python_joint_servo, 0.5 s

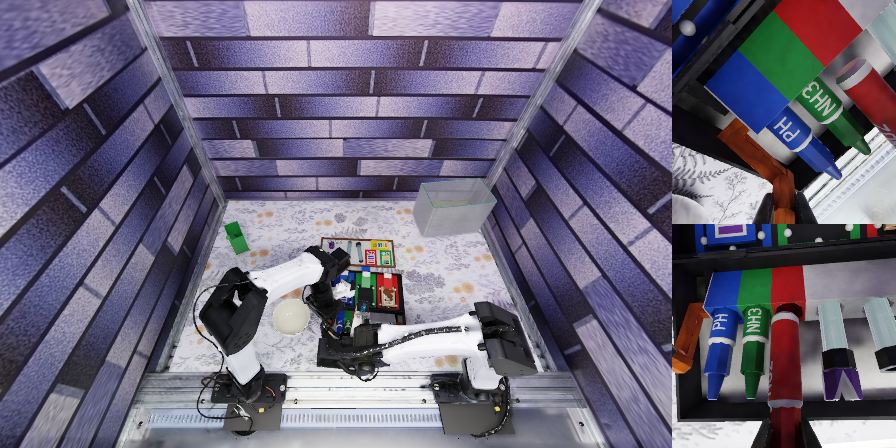R joints 86 100 71 -58 26 94, 96 10 86, 44 1 -90, -13 -99 -8, 16. L joints -42 98 68 -69 21 7, 158 86 80, -32 -16 -93, -68 -65 34, 14. Camera -143 68 886, 65 0 -76, 0 -100 0
right.servo_j([1.508, 1.746, 1.236, -1.008, 0.451, 1.639])
right.gripper.move(0.016)
left.servo_j([-0.735, 1.711, 1.180, -1.200, 0.363, 0.114])
left.gripper.move(0.014)

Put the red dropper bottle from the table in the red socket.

right.servo_j([1.506, 1.741, 1.211, -0.991, 0.444, 1.635])
right.gripper.move(0.000)
left.gripper.move(0.000)
